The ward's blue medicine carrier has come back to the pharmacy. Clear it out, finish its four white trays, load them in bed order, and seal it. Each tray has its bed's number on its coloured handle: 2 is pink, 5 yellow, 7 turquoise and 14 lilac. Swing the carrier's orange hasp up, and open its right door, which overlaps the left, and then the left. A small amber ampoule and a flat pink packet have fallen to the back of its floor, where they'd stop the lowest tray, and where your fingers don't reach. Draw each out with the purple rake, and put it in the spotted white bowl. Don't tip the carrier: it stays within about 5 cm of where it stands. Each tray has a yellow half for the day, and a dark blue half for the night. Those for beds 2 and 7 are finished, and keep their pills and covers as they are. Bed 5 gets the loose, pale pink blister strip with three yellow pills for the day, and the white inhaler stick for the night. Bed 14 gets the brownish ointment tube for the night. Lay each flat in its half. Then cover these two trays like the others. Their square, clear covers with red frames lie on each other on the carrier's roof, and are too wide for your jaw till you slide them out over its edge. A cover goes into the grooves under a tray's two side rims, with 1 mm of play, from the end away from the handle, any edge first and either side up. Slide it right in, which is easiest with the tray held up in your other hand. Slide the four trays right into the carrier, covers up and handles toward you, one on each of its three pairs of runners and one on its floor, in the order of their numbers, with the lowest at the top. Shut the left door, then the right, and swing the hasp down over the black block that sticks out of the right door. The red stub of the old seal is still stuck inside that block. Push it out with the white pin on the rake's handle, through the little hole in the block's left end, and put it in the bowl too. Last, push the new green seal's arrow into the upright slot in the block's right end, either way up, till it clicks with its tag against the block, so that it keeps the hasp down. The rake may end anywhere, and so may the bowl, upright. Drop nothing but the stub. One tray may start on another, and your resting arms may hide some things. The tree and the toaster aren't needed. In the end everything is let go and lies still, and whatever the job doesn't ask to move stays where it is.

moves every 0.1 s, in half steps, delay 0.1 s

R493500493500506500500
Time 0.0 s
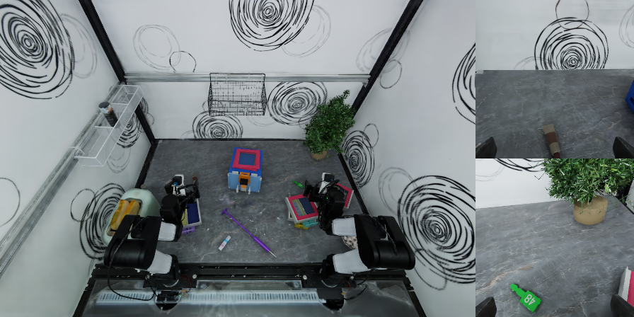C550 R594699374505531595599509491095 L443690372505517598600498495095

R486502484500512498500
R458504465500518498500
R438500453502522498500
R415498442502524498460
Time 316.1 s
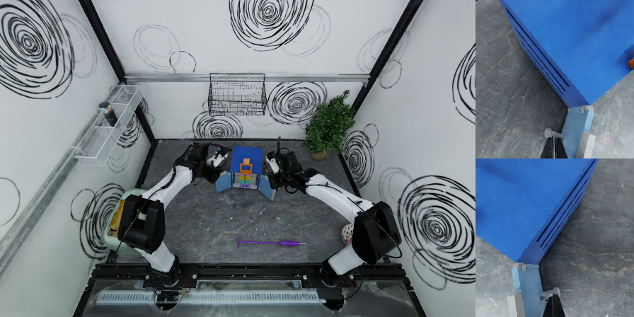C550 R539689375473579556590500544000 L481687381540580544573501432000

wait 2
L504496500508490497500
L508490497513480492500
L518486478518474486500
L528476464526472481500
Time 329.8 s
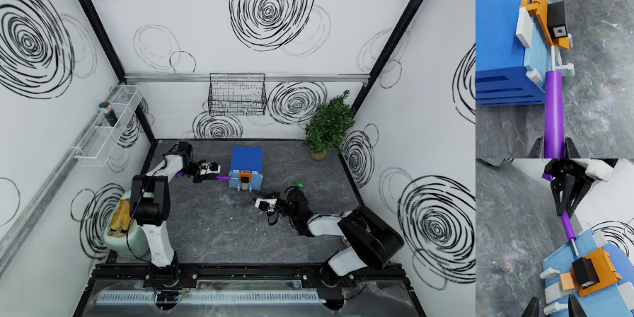C550 R519692352417521551528436571026 L476695379573568511492525403016

R532476553605498453500 L502490498
R534484562596500457500 L500492500
R527484561588500459500 L500492502
R514478553571498471500 L500492502
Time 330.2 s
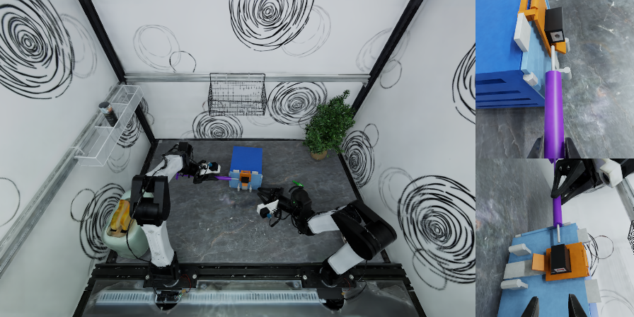C550 R525693360421515559505405531026 L477694378574567509492522403016

R504480548556498481500 L500492502
R486498538533498490500 L500492504
R473512531518498496500 L500494502
R476504521512500499500 L500494502
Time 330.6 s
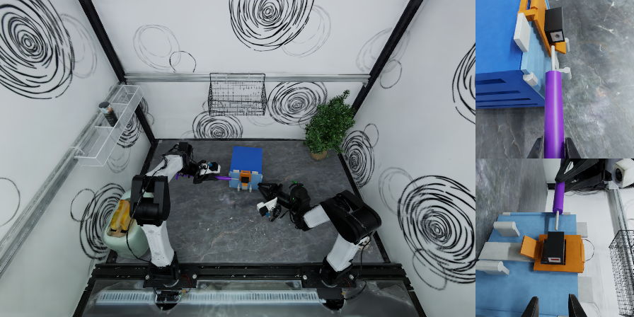C550 R525695367422510561495401510026 L477694378574566509492522403016

R488494514510502501500 L500494502
R493484505510502501500 L500494502
R497484506508502501500 L500494500
R497490506506502499500
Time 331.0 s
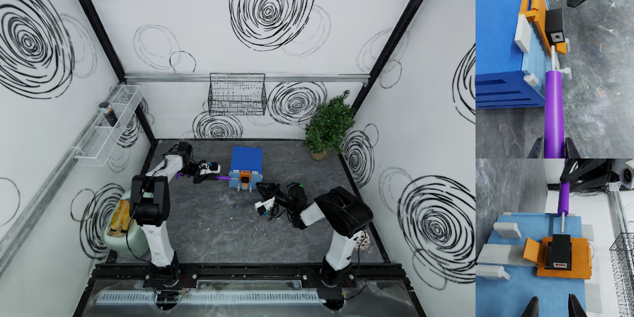C550 R524696368421509561494400508026 L477694378574566509492523403016

R497490506
R496492504
R496494502
R498496502
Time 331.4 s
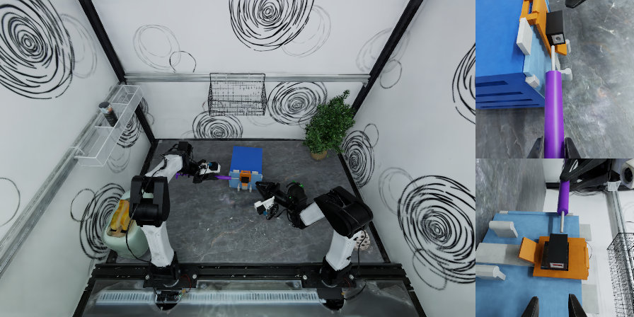C550 R523695369422509562494400506026 L477693378574566510492523403016

hold
hold
hold
hold
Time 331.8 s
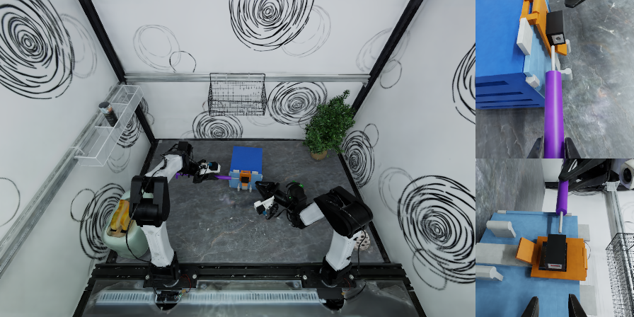C550 R523695369422508562494400505026 L477693378574566510492523403016

R495502507 L504502500
R488502514 L508504497498502500490
R480504518498502500500 L512504497498504500490
R476514519 L512504497
R478518517494500499500 L508506497
R480520518492500499500 L504510498
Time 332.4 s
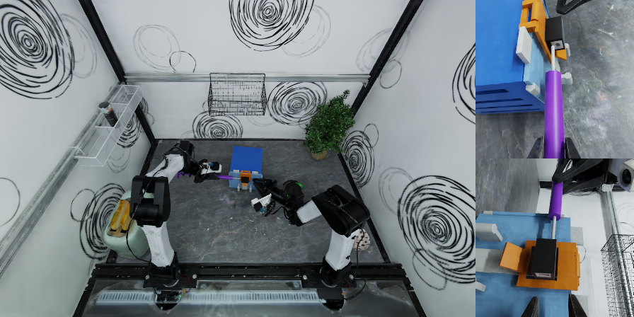C550 R520693372422505562495400502026 L479693378574566509490524403016

R487518512492500499500 L500510498
R493520505492500499500 L500510498
R498522498492500499500 L500510498
R500522498492500499500 L500510498
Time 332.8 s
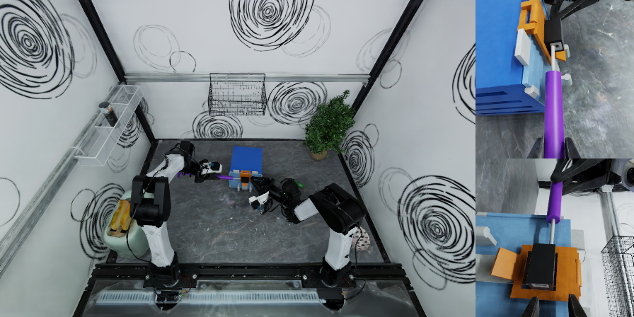C550 R518693374422505562495400502026 L479692378574566509490524403016

R500518498492502499500 L500510498
R500516498492500499500 L500510498
R500514498492500499500 L500510498
R500514498494500499500 L500510498
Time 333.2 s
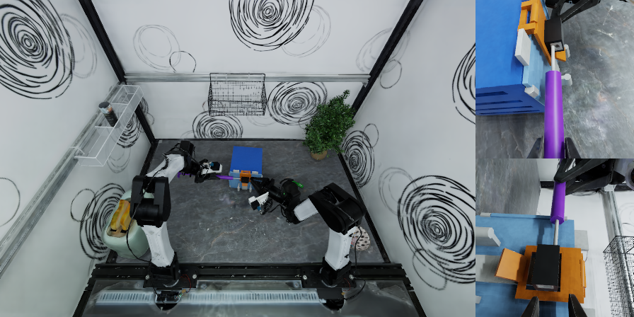C550 R518694374422506562495400503026 L479692378574566509490524403016

R502510500 L500510498
R500506500 L500510498
L500508498
L500508498
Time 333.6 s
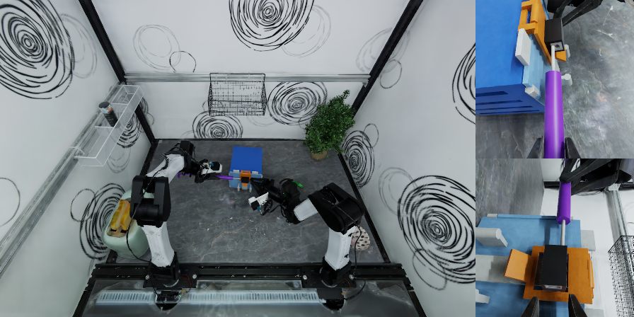C550 R518695374422508562494400505026 L479692378574566509490524403016

L500508498
L500506498
L500504498
hold
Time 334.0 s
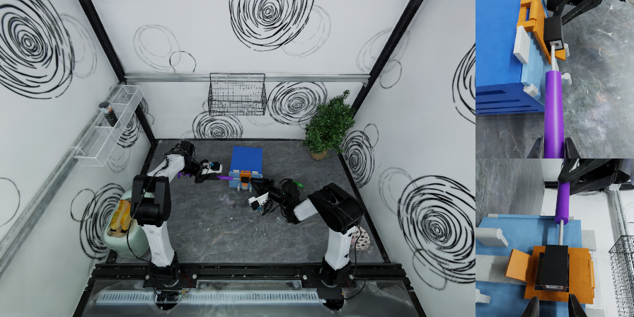C550 R518695374422508562494400506026 L479693377574566508490523403016

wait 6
L504500498500502500490
L507500495
L509500495500504500490
L511500495
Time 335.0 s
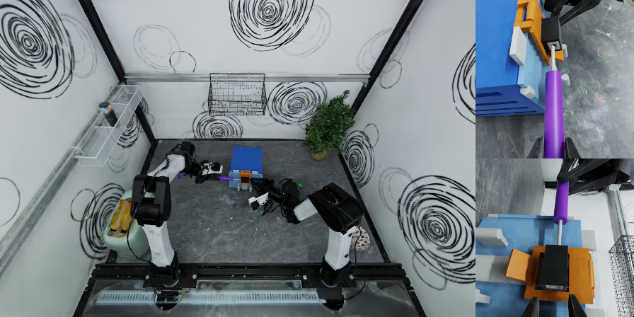C550 R518695374422508562494400506026 L480694377574566507489522403016

L508498499
L504498500
L504498500
hold
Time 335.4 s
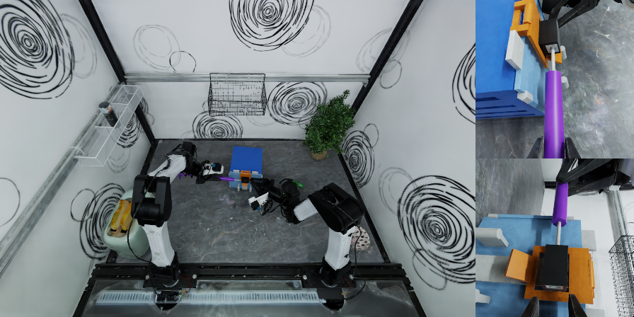C550 R518695374422508562494400506026 L481694377574567507489522403016

hold
L508498501504502500490
L515498504504500500490
L518498502
L520498502504498500490
L522498499
L522498495506500501490
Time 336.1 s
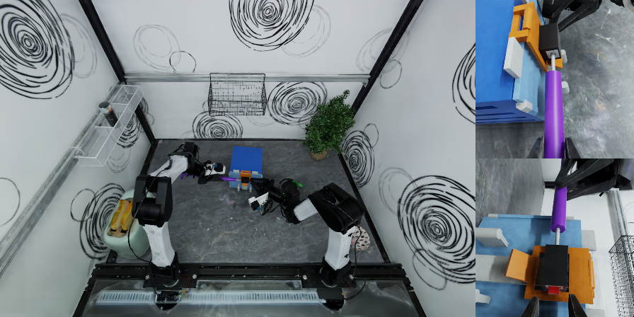C550 R518695374422508562494400506026 L483694376575566507489522403016

L512496499506498503490
L502494500507498505490
L496494500505498505490
L494494499505498505490
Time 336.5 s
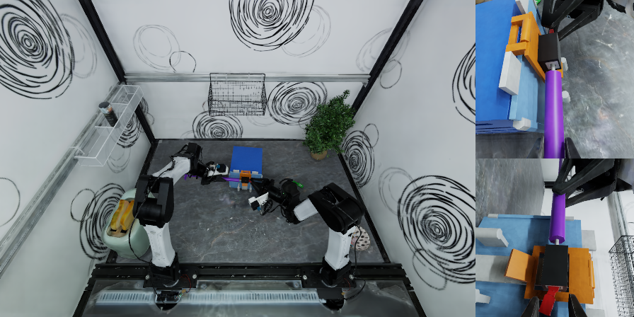C550 R518695374422508562494400506026 L486695376576564507489523403016

L494494499505498505490
L494494499505498505490
L494494501505498505490
L494496501
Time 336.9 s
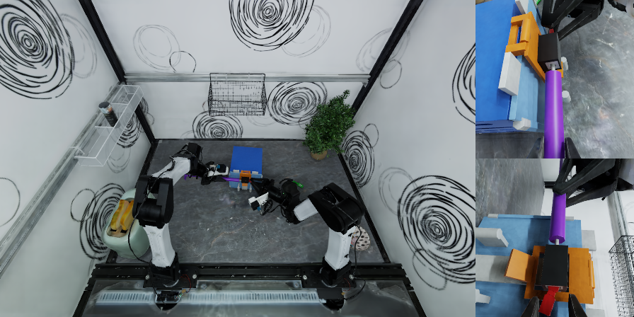C550 R518695374422508562494400506026 L486694376576565507489524404016

L496496500
hold
hold
hold
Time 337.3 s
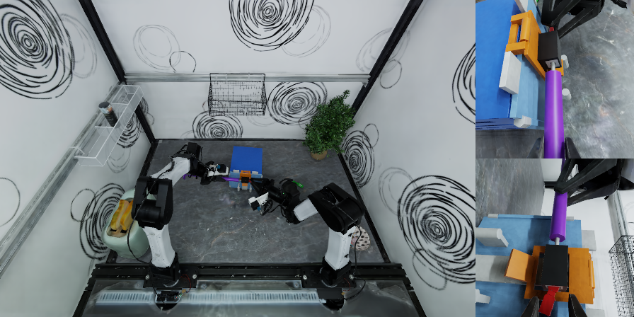C550 R518695374422508562494400506026 L486694376574566509489525404016

hold
R500500500500500500480
R500500500500500500480
R500500500500500500491
hold
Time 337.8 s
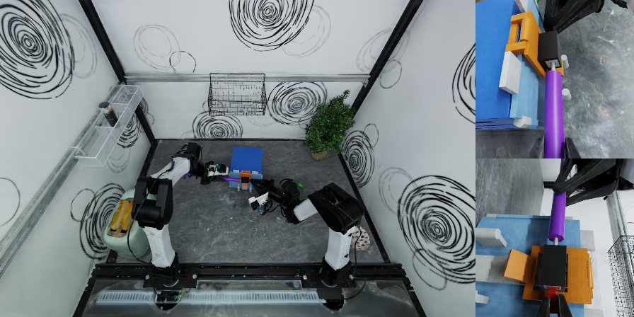C550 R518695374422508562495400505008 L486694376574566509489525404016

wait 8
R512500499 L484500500
R524500495500498500500 L468500500
R535500492 L456498501502502500490
R547498486 L450498504
R557490473500502504500 L451498492504502500490
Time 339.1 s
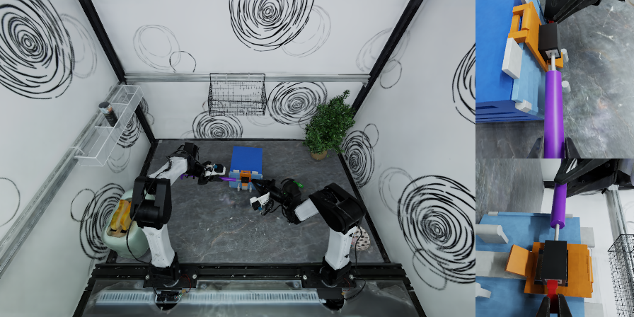C550 R520695374422508562495400506008 L482694376574566510490525404016

R562482460501506508500 L453498479
R566470466498518520500 L466504464502502500490
R570460482494530531500 L477508454498500500490
R586464494485548546500 L508526451490500503490
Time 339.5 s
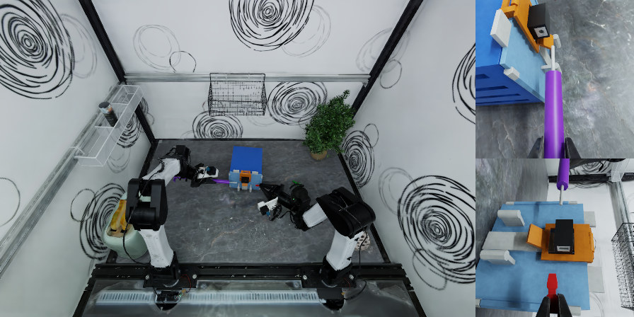C550 R529697368425510565497401511008 L474695372573567510491524403016

R604468498478562555500 L533544454483500506490
R616480494471572560500 L547560458479500507490
R620484492467578564500 L560566459479502507490
R624492489465580563500 L543570475486500504490
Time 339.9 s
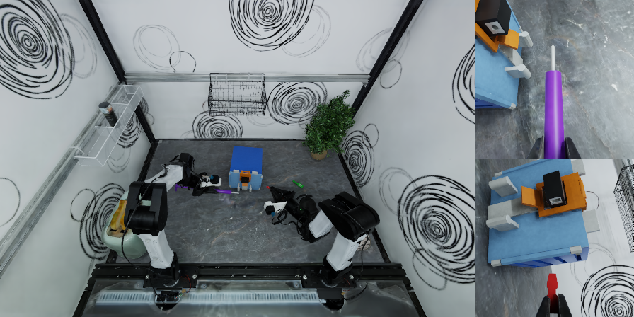C550 R543698365445509583520405524008 L478702362571571501488514402016

R623506483463582561500 L527576491492500503490
R624520477458582557500 L512576501494498501490
R625538471452582556500 L506574503492498501490
R629548463450584554500 L504550504
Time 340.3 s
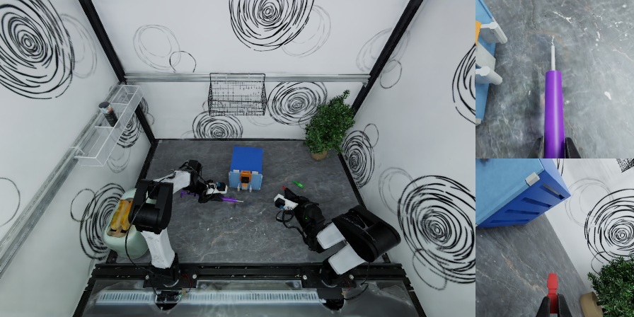C550 R559696362476513596554420524008 L482711358569572497487508401016

R629560451446584551500 L505530507
R631566430443584549500 L505524507
R631562416443584549500 L507528507500500496490
R625548401446582551500 L506534503
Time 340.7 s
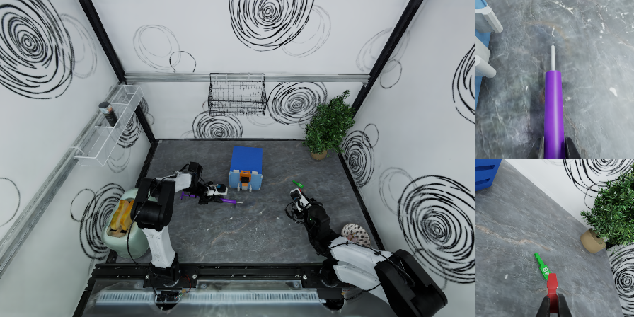C550 R573696357504526596579440513008 L482714359569573497488508401016

R618544387446580553500 L504538500
R614524394456574552500 L506532499
R608502407467570548500 L506524501
R607508401465570548500 L506518503
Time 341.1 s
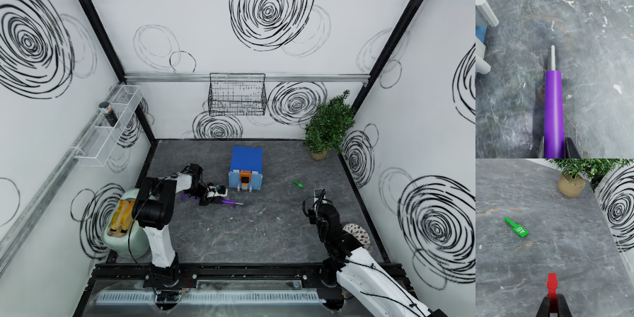C550 R592693344529548583594469486008 L482717359569573498488508401016

R600516394462568553500 L504518502
R593526384459568559500 L504518500494500499490
R583530381459562561500 L504518500494500499490
R560528396463552561500 L504514500
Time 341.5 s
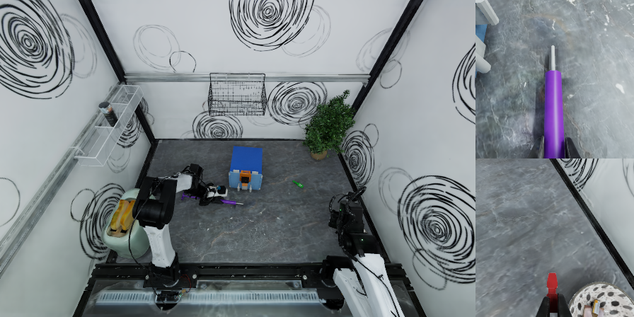C550 R612692329546568557585486449008 L482718359569573497488508401016

R542526414469540558500 L504504502
R519522441475522547500 L504498504
R507516461484510536500 L504498504
R498520482493500523500 L504498502
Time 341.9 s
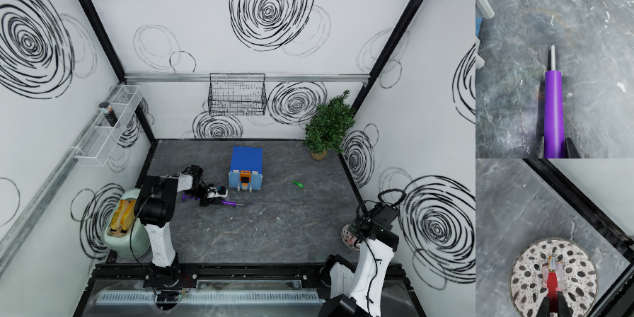C550 R623695315541586532568495427008 L482720359569573496488506401016

R493528495500496514500 L504498502
R494520501501494506500 L502498502
R494516503502496504500
R498508502
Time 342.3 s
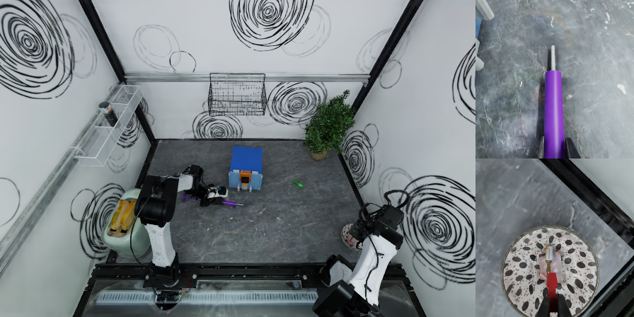C550 R623698312533590528567498426008 L483720359569572496488506401016

R500506504
R500506502
R500504502
hold
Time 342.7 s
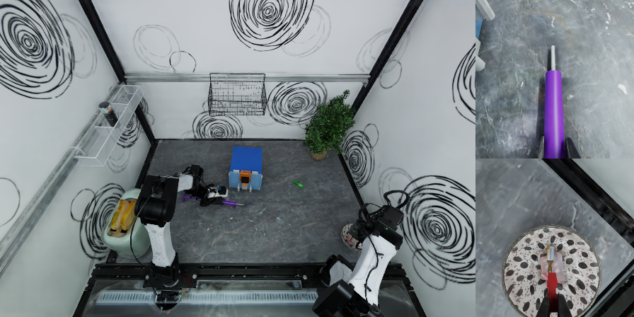C550 R623699312532590528567499426008 L483720359569572496488506401016

hold
hold
hold
hold
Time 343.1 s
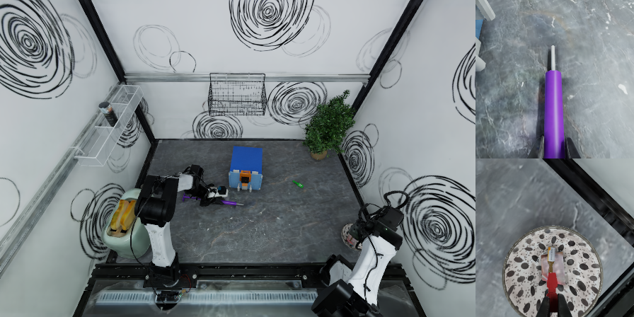C550 R623699313532590529568500427008 L483719359569572496488506401016

R500516500 L500498502500500498523
R498532502498498500500 L500498500500500498523
R500550500 L500500500500500500518
R504554502
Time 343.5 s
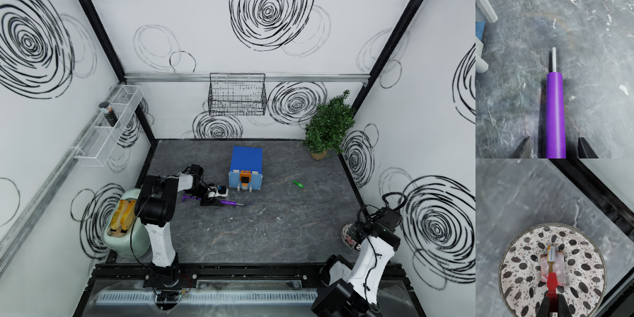C550 R622703312531591529568500427008 L483719359569572496488507401037

R506550503
R509544507
R509522509503500494500
R509508509
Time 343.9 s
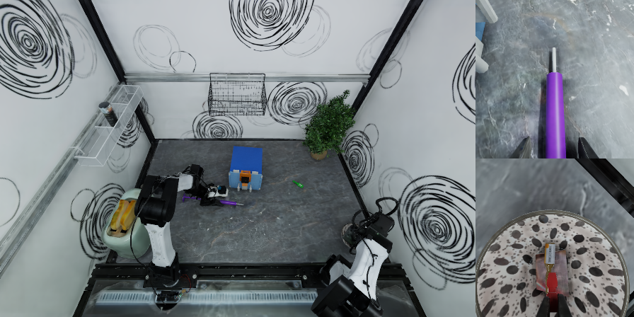C550 R622712312530591528568500427008 L483719359569572496488507401037

R509496509
R507496505
R502498502 L491484495496500500500
L485466490494498501500
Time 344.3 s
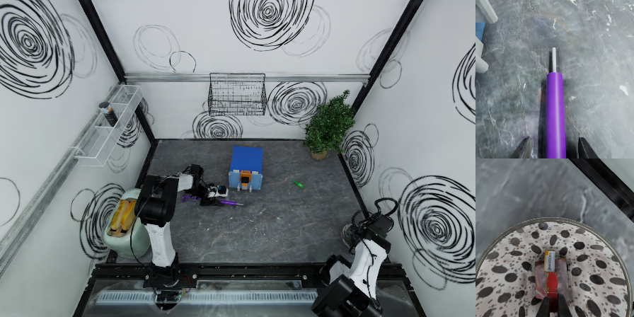C550 R623712313532590529568500427008 L483719359569572496488507401037

L482440498496492498500
L479414511502486498500
L472404532509468491500
L466410540509452487500
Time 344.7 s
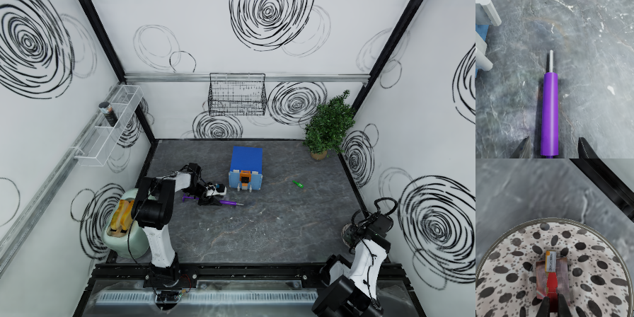C550 R623712313532590529569499427008 L481713359569572497492504400037

L452422540506430483500
L442428537502416480500
L434426540503406477500
L429418549507402477500
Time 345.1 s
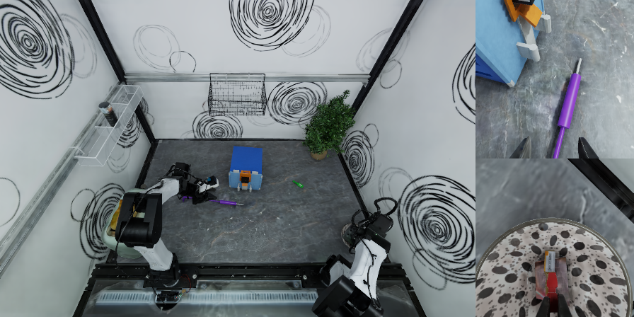C550 R623712313532590529568499427008 L473703361571567521525504403037

L431426546508408479500
L433432544508414483500
L446448535509434489500
L457460525509452493500
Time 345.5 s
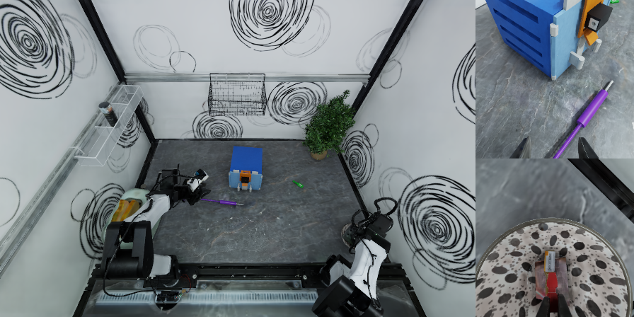C550 R623712313532590529568499427008 L466694364563561549562500421037

L468474522508468497500
L476482519508480501500
L480486516508486503500
L484486514510490503500
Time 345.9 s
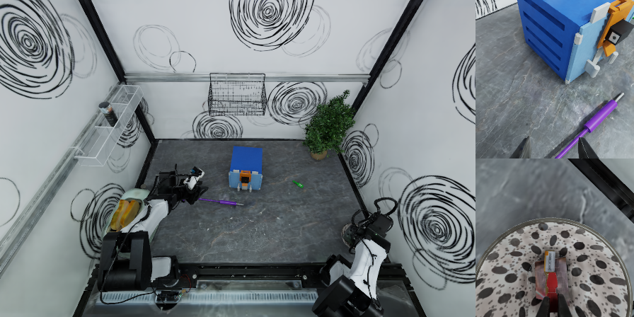C550 R623712313532590529568499427008 L463691365558559556571498430037

L484486514511490505500
L484484514511490505500
L487486512508492503500
L491488509506496503500
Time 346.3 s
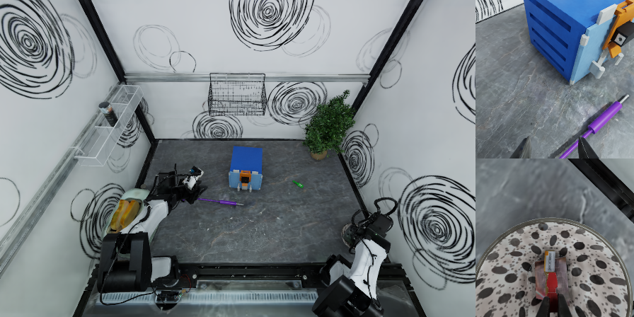C550 R623712313532590529568499427008 L462691366555559559573500432037

L496496504
hold
hold
hold
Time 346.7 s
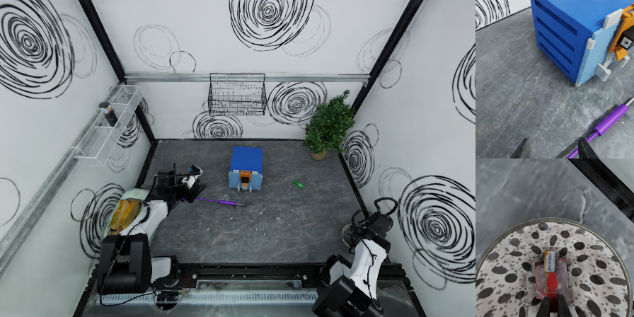C550 R623712313532590529568499427008 L461690367554558561575502433037

hold
R500500500500500500509
R500500500500500500509
R500500500500500500507
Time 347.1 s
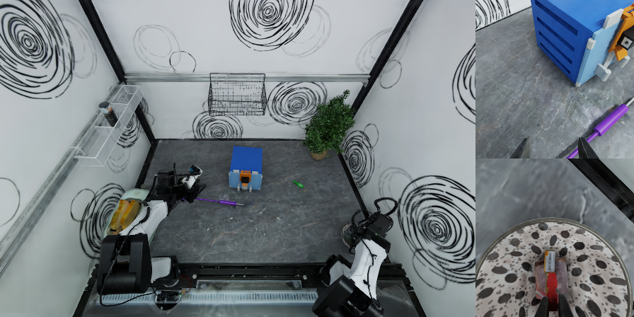C550 R623712313532590529568499427013 L461690367554558561575502433037

hold
hold
hold
hold
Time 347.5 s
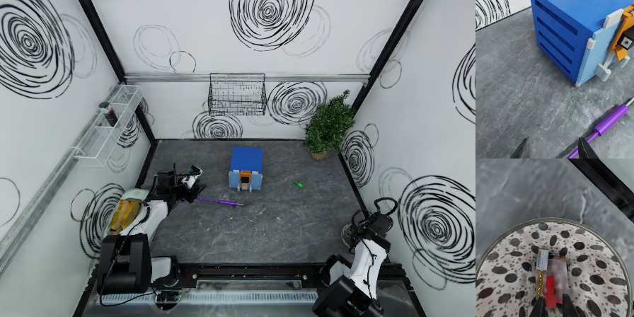C550 R623712313532590529568499427016 L461690367554558561575502433037

hold
R502482500
R502464498
R500436502
R496420504502498502500
R486432514504488504520
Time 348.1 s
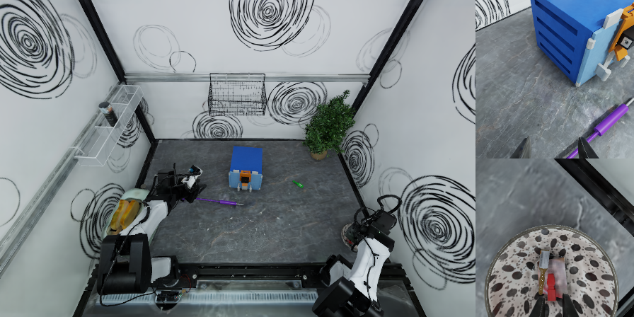C550 R624705313533589530568499427016 L461690367554558561574502433037

R477454523505480505520
R459478545507464507510
R449484566513450507500
R443478595523434503500
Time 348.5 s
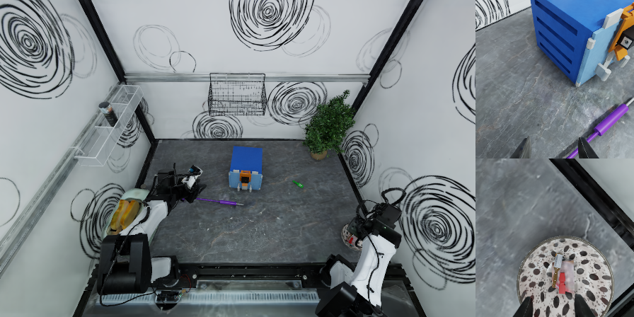C550 R621698318529589536575502434036 L461690367554558561574502433037

R441468618532424500500
R437448646546408495500
R431434667557396491500
R429442669563394491500
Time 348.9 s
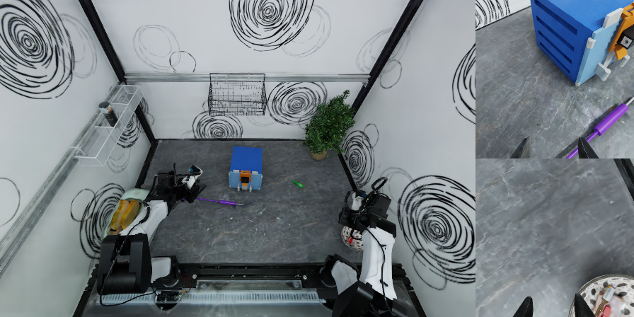C550 R611696333509585552594510468036 L461690367554558561574502433037

R427454666563396491500
R426482654559398491500
R425500648559400491500
R426510640560402493500
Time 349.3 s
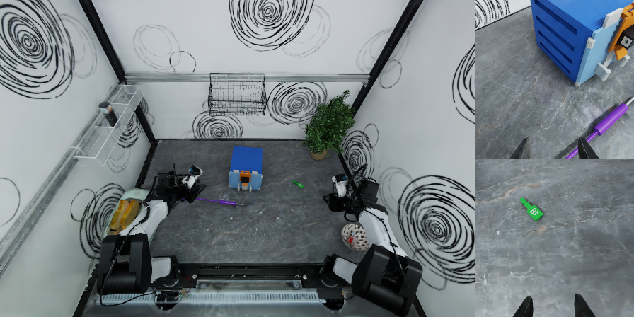C550 R600698355477574564597514518036 L461690367554558561574502433037

R427518631556406495500
R435514616552416498500
R441512602546424501500
R455506578538442502500
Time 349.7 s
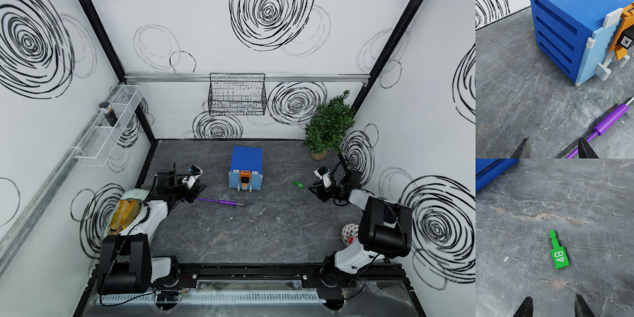C550 R591708374450563559580509559036 L461690367554558561574502433037

R463508559530454502500
R473516529521472504500
R481528512511482505500
R488520501507490505500
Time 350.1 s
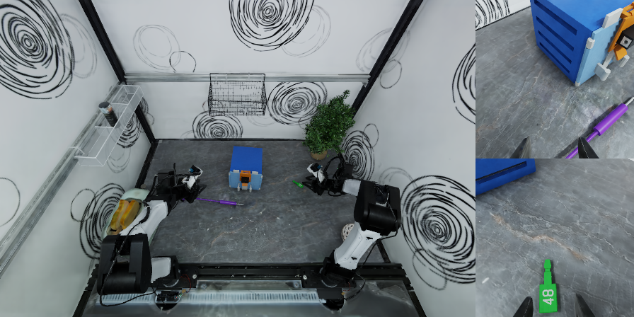C550 R587712384439557555567501574036 L461690367554558561574502433037

R490508499507492505500
R490498497507492505500
R489496495505492505500
R489498493503494506500
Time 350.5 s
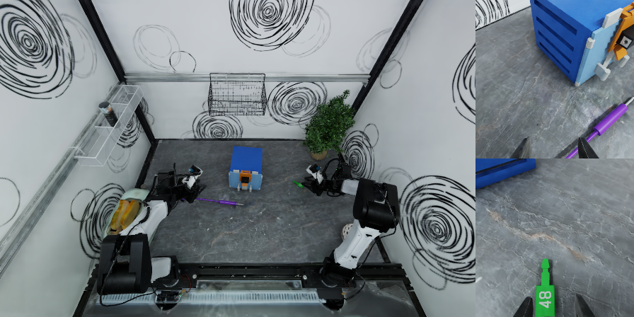C550 R587714385439557555566500575036 L461690367554558561574502433037

R489498493503494506500
R491500495503494506500
R493502495
R495504495
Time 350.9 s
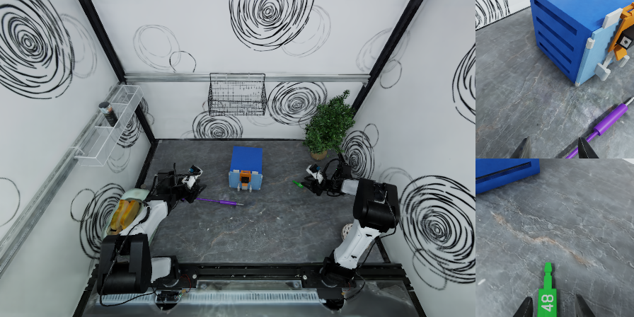C550 R586713384437555554565500576036 L461690367554558561574502433037

R500504496
R500502498
R502504498
R502504498
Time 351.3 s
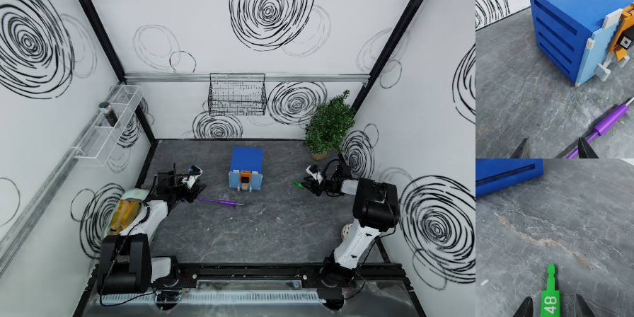C550 R585713384435554554564500577036 L461690367554558561574502433037

hold
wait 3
R501512506500502498500
R499524510504502498500
R495536511
